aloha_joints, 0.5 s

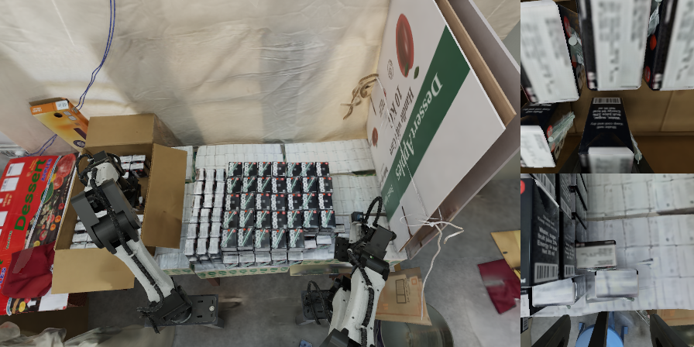R joints -32 41 15 -37 -15 -23, 172 -288 38, 51 -2 -86, -9 -100 -3, 67. L joints 30 125 88 -52 3 -62, 358 425 4, 4 -4 -100, 100 3 4, 32. Camera -81 3 967, 49 -2 -87, -4 -100 0
[0.519, 2.176, 1.535, -0.909, 0.056, -1.075, 0.34, -0.560, 0.716, 0.264, -0.640, -0.258, -0.402, 0.71]

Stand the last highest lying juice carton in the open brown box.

[0.511, 2.212, 1.529, -0.907, 0.006, -1.081, 0.27, -0.556, 0.732, 0.269, -0.625, -0.237, -0.419, 0.72]
